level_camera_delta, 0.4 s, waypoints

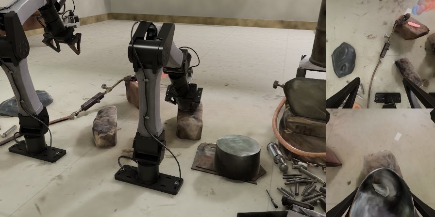R 95 449 1126, 25 80 55, 94 -7 -34, 92. L -371 250 1179, 17 88 43, 92 1 -39, 92. Camera 549, 0 39 92, 100 0 0

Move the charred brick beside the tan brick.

R484456472501501501501 L500500500
